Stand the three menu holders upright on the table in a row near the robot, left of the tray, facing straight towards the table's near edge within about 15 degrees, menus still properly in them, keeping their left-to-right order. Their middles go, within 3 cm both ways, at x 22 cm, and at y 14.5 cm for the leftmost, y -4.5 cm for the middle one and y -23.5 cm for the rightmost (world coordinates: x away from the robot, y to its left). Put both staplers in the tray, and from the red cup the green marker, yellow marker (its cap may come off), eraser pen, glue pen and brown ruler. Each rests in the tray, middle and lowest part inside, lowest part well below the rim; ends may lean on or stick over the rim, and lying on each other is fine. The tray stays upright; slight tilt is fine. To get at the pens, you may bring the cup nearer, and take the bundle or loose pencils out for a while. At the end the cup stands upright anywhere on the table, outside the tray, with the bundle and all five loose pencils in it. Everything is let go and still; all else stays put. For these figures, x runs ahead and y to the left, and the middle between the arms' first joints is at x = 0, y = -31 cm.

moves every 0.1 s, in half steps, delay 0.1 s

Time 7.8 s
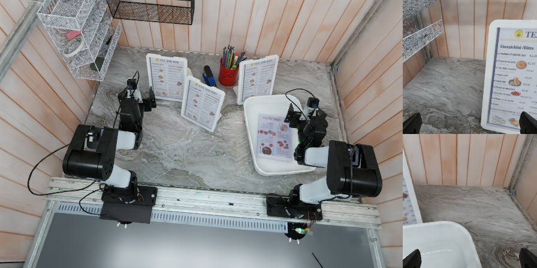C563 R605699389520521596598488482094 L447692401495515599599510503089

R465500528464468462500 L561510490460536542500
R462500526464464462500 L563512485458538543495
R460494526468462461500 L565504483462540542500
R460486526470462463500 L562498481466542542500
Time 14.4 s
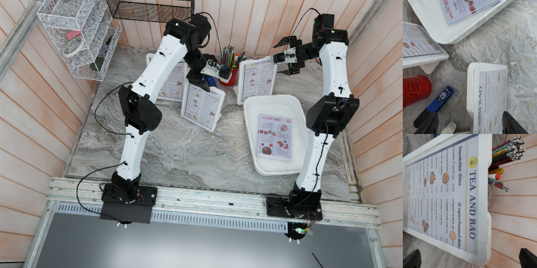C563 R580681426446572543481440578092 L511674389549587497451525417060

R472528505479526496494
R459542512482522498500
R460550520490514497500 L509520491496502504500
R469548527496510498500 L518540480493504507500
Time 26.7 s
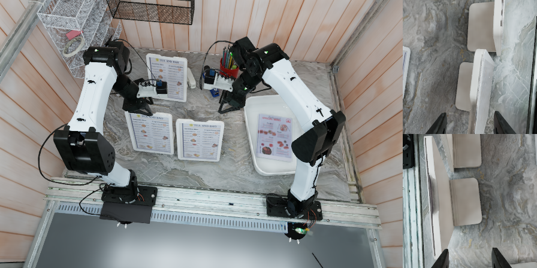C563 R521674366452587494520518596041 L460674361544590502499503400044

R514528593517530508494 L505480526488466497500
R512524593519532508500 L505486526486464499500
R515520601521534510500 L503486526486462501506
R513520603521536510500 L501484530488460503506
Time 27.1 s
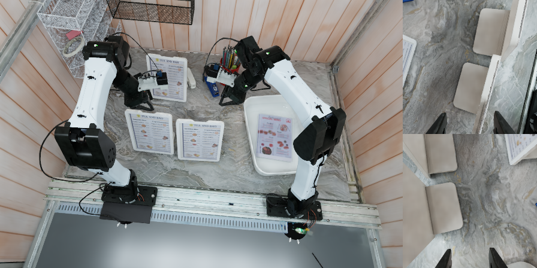C563 R522680377450586506531512594036 L460671365543590504515498401046

R510518599521534512500 L499486528488464503500
R513518603521534512495 L499488530488462503500
R513522607522536514495 L499488530488462503500
R513520603519534512500 L501488528490464503500
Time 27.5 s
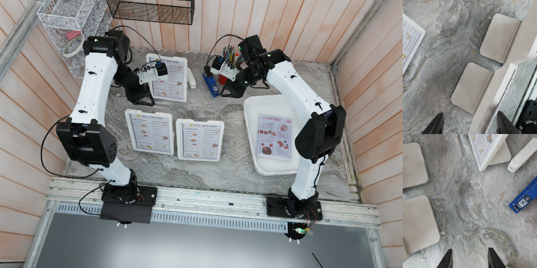C563 R524683390448583521545505589033 L461670369541591506533492406050

R513520605520534514500 L501488530490462503505
R513518607522536516500 L501488530490462503505
R515516601522534516500 L499488532492462503500
R517516603522534516495 L499488532492462503500
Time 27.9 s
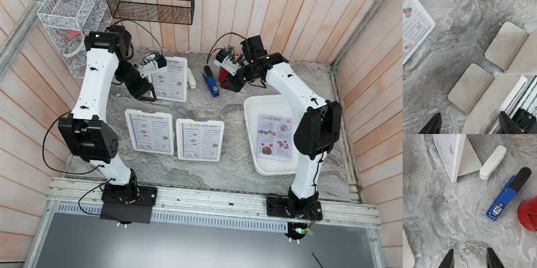C563 R526689404449578537559501580032 L461669373538592509552487416054

R517514607524536518495 L500488534494460503500
R517512601522534518500 L500488534494464503500
R519512603522534518500 L500490536494460501500
R519510607524536520500 L500490540494458501500
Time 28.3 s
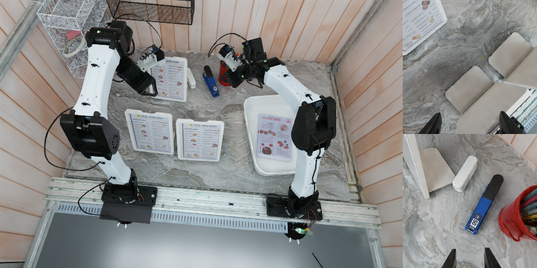C563 R527693417450571549570500571027 L461668377535593511567483427054

R520504592522530518500 L502490536496464500500
R519502588522530518500 L500488540498460500505
R521500586522528518500 L501488544498454500505
R517494567520522514500 L499490550496448500500
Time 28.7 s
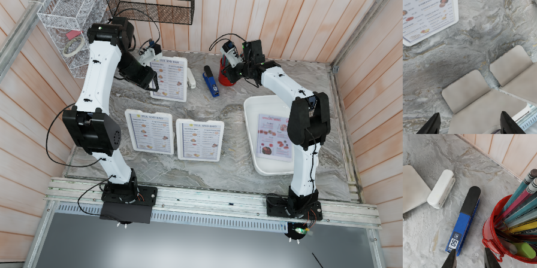C563 R528697429453564560579500561027 L462667381533594513580480443059

R515488547515516510500 L500490554496444498500
R511478531513512509500 L498492557496442498500
R510476523513508507500 L498492557496442498500
R510480519511506505500 L498492557498442498505
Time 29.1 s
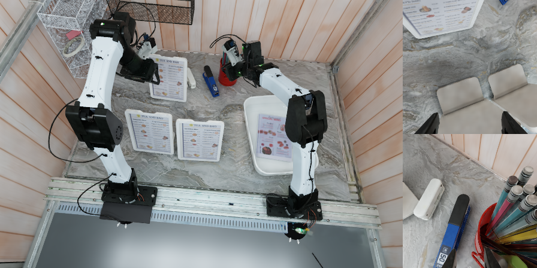C563 R529698432454562564582500558027 L462667387529594515591477465059

R510484517509506505500 L498494557498442498505
R509488513506506503500 L498496555498442498500
R509494507 L498496557500442498500
R504498502 L498496557500440496500
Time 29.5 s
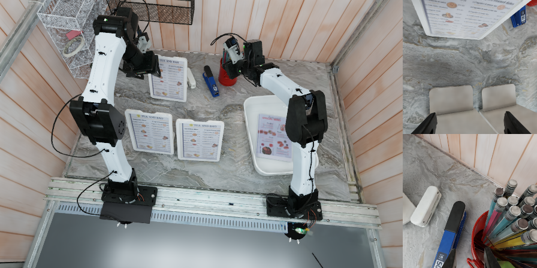C563 R530696435455558567583500556027 L462667393525595518597476492063

L498496557502440496500
R500496498 L498498559502440496500
R500494498 L498498559502442496500
R500496498 L496500561502442496500
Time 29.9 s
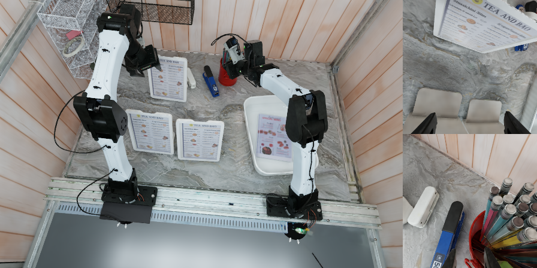C563 R530696435455558568583500555027 L462668400522595522594474521063

R500494498 L496500559502440496500
R500494498 L496502557504440496500
R500496498 L496502557504440496500
R500496498 L496502557505440493505
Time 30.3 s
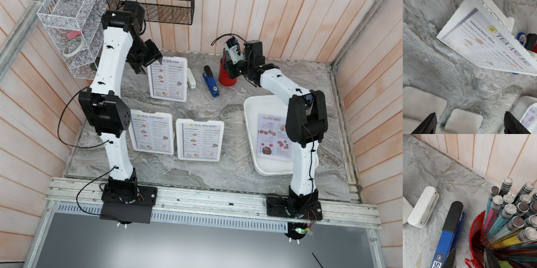C563 R530696435455558568583500555027 L462669407518595524584472547063

R500496498 L496502561505440493505
R500496498 L496504559505440493500
R500494498 L496502559507442493500
R500496500 L496504557507442493500
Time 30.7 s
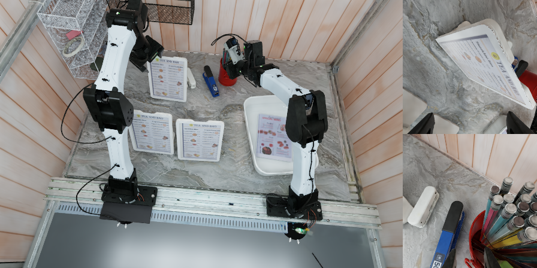C563 R530697435455558568583500555027 L462671415514595528564470571068

R500496500 L494504555507440491500
R500494500 L495500545508456495500
R500494500 L496500543510460495500
R500496500 L496498541510462497500
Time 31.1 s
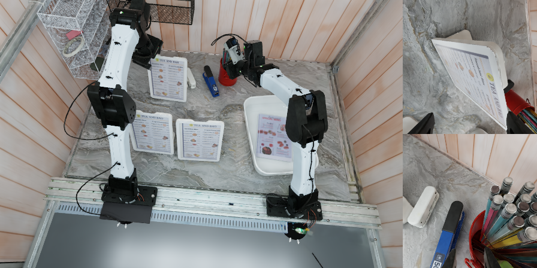C563 R530697435455558568583500555027 L461672420511595530545468583068

R500496498 L498498542510464497500
R500496500 L498498536508474499500
R500496500 L498500534508476499500
R500496500 L495500533508476497500
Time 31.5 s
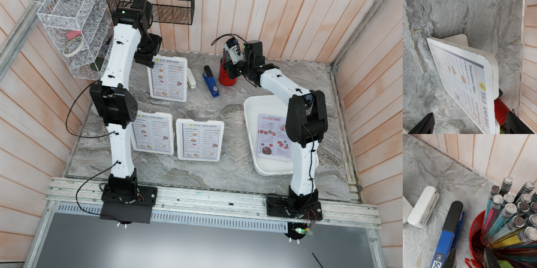C563 R530697435455558568583500555027 L460673423509594532531466589068

R500494500 L496498535508472497500
R500494500 L498500536510472497500
R500494500 L497500530508478499500
R498496500 L496500523506486501500
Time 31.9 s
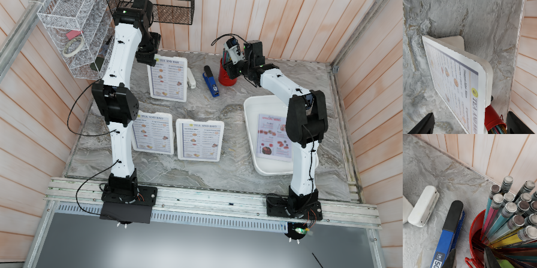C563 R530696435455558568583500555027 L460673426508593535518464592068

L498500518506492503500
L498500518506496503500
L498498518507496505500
L498498516505498506500
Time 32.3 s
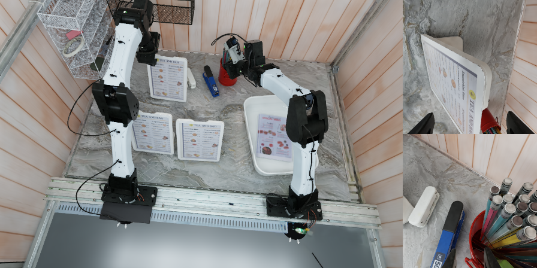C563 R530696435455558568583500555027 L460673427507593535515464592068

L499498514504498504500
L499500508
hold
hold
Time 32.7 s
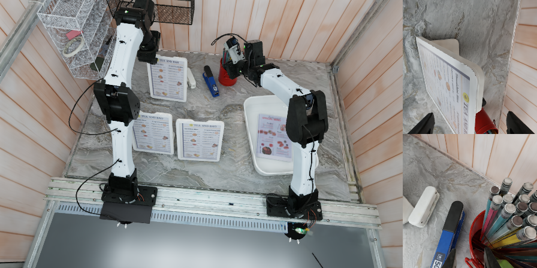C563 R530696435455558568583500555027 L460673429506593537515462592068

hold
hold
hold
L502496498
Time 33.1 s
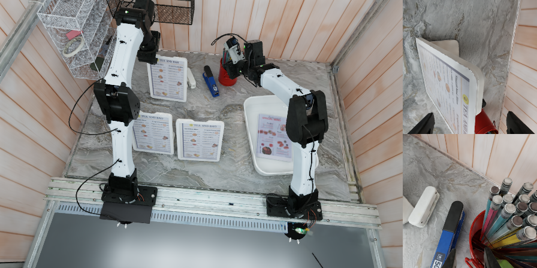C563 R530696435455558568583500555027 L459674429505593537515463592068

L502494498
L502494498
L508514497496502500500
L514534497492504501500
R495516513 L514552503490504501500
R489532525 L511558511492502501500
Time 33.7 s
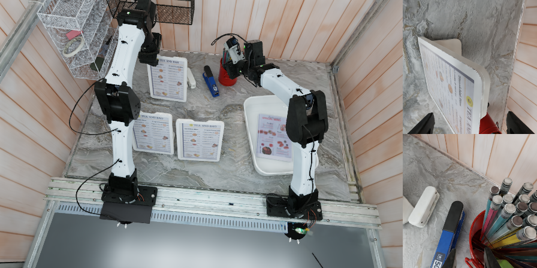C563 R530696435455558568583500555027 L461678428505594533516467593068

R483542534 L506552519496500500500
R480560540 L502552524
R483574534494500499500 L501536506494500501486
R485572530494500497500 L499522488488500501486
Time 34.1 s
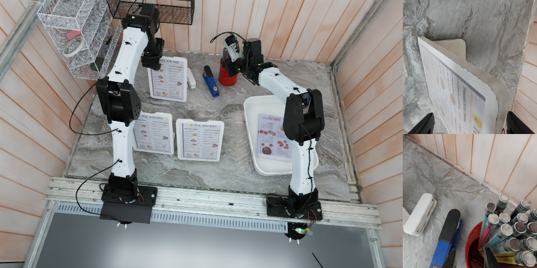C563 R529697439455556570583499555027 L461683430505595532516468593065

R483560526 L494508466484500504475
R483552526 L493502448482500504482
R486546518 L489502435476500504479
R487546509 L488496425474500505487
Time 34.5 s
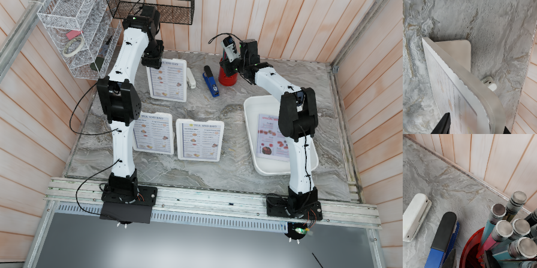C563 R527701443455556570583499555027 L461685426504596526517473595034

R490544503494500499500 L488488423476500502484
R490540503 L489494431480500502490
R490540503 L491498437482500502489
R490540503 L492496446486500501494
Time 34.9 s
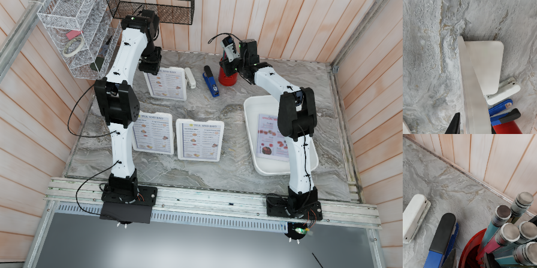C563 R527702444455556569583499555027 L459685416502599515517485597016

R492538501 L496494462492500501500
R494526499 L498492476
R499526494494500497473 L498492478494500499485
R501526494492500497473 L498490480494500499485
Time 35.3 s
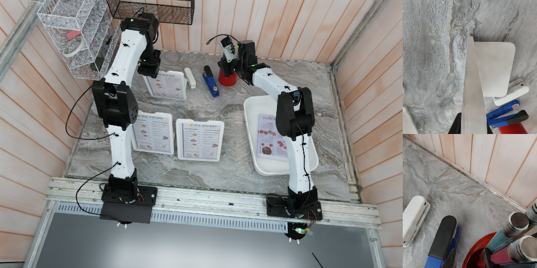C563 R525703445454555570583499556010 L459686414501599513517487598015

R505526493492502497491 L498490480494500499485
R505530489490500497500 L498490480
R505530489492500497500 L498490480
R505530489492500497500 L498492482
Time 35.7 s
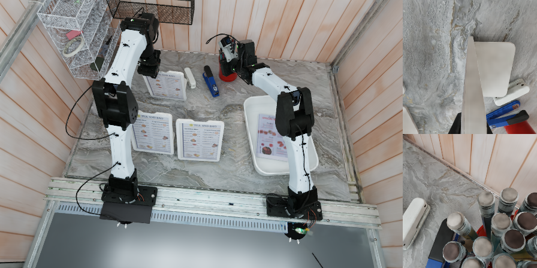C563 R525703445454554571583499555003 L459686413501599512517488598014

R505514489492500497498 L501474488502500498490
R505498489492500497498 L502458496510500497490
R505498489492500497498 L502454502514500497490
R505496491492500497498 L503452512518500496490
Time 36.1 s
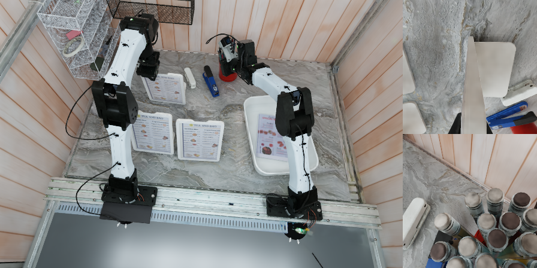C563 R525703445454555570583499555003 L458685410501600508517492598014

R503498494494500497498 L504454518520500496490
R503498494 L504458520518500496490
R504498496 L504462520518500496490
R504498496 L504468520516500496490
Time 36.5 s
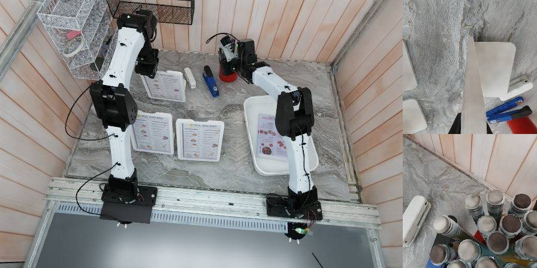C563 R525703445455557569583499555002 L458679409501599511517489598014

R504498496 L504476520514500497490
R504498496 L504480520514500497490
R502498498 L504482520514500497490
R502496498 L504486520512500497490
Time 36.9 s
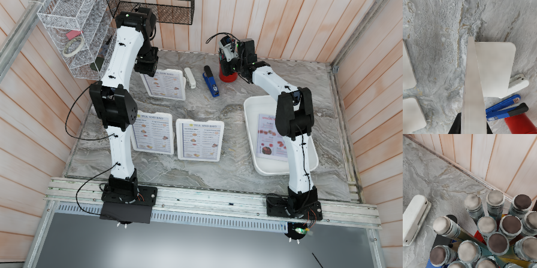C563 R526703444455557569583500555002 L458678409501599512517488598014

R502496498 L504486520514500497490
R502496498 L504486520514500497490
L504486518512500497490
L503492514508500497490
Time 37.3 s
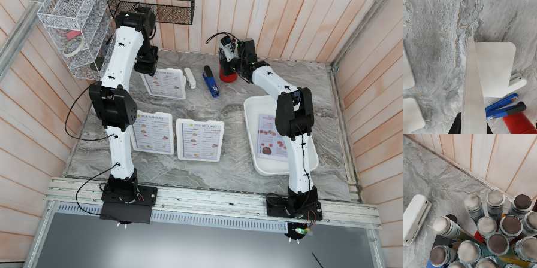C563 R526703444455557568584500555002 L458677410502599516517484597014

L503500508
L501502506
hold
hold
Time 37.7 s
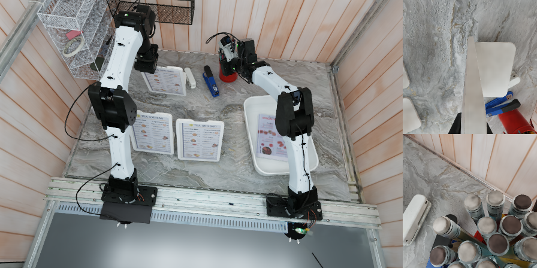C563 R526703444455557568584500555003 L459676411503598517517482597014

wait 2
R500500498 L501488474502500502490
R502502498 L503474447504498502490
R500504498 L499464434506496501490
R500506498 L504450423510496499490
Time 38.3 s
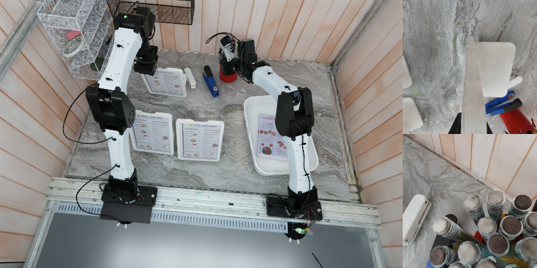C563 R526703444455558568583500555003 L459674406503598518517482597014

R500506500 L502452423510496501490
R500508500 L502462421508496503490
R500510498 L500478446504496504490
R500510498 L482480448503494506490
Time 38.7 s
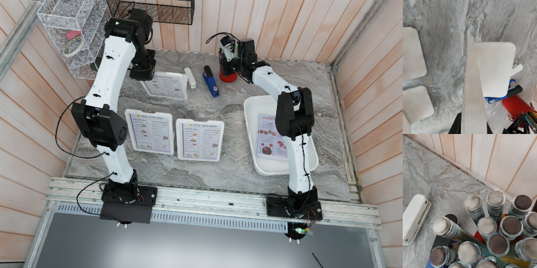C563 R526703444455558568583500555003 L460665393505597525517475595014

R500510500 L468480445503494508490
R500510500 L457478430501492510490
R500510500 L462480444501494510490
R500510500 L445484453499494512490
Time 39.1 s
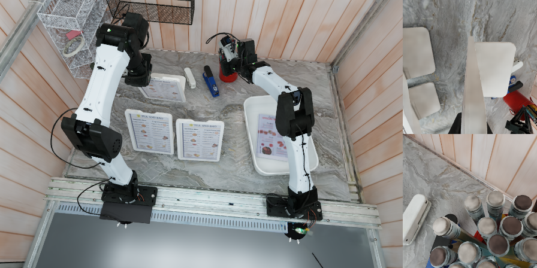C563 R526703444455557569583500555002 L457659384504596529515471595014

R500510500 L428492463497494514490
R500510500 L414498463496496517490
R500510500 L430498469495500515490
R500510500500500500517 L431498473495502515490
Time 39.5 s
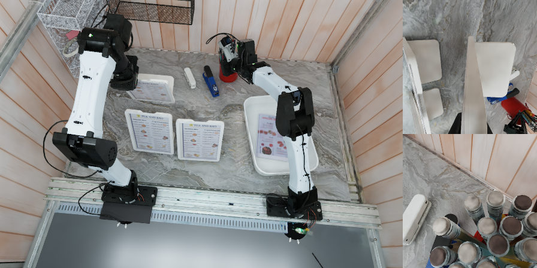C563 R526703444455557569583499555002 L446656379499595530511470595014

R500510500498500500517 L425500480493504515490
R500510500498500500513 L412502483493504515490
R498508500 L430502485493506513490
R498506500 L434500487495508513490
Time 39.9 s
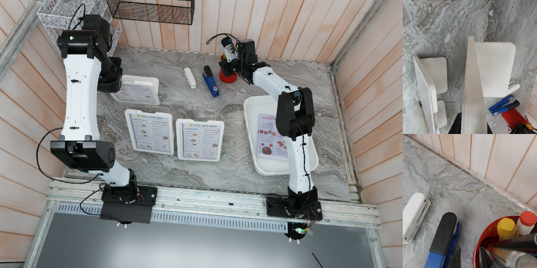C563 R526703444456558569584499555019 L433656377493596529509472596014

R498506500 L432498489495510513490
R498506502 L416498489495506513490
R498506500 L433498491495506511490
R498506500 L437502492493508509490
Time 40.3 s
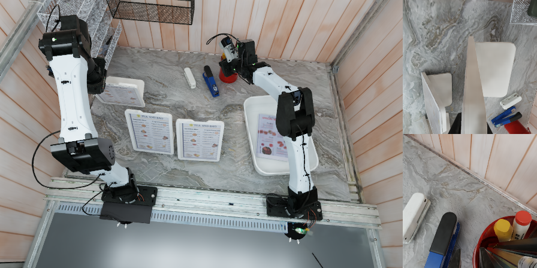C563 R526703444456558569584499555019 L421655375488595528509473596014

R498506502 L433510491491510507490
R498506500 L416516489489508507490
R498506502 L433518493486506505490
R498506502 L441530490484510504490
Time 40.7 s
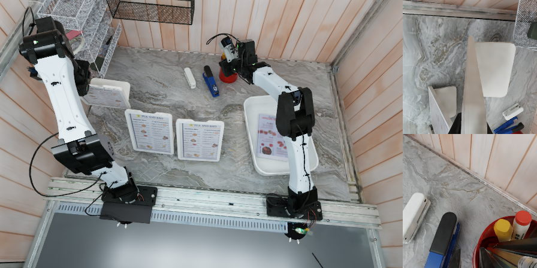C563 R526703444456558569584499555019 L411655372485595527510475596014

R498506502 L442538484480510500490
R498504500 L431548473476506499490
R498504500 L446548480478506498490
R498504500 L467566471471506493490
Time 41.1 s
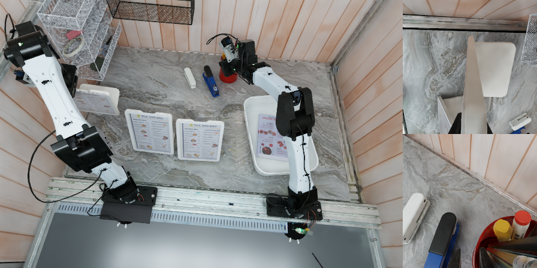C563 R526703444456557569584499555019 L402657369484596521510480597014

R498504500 L482576462469506489490
R498504500 L485584453464504486490
R498502498 L484586447464502486490
R498502498 L488586447464502484490
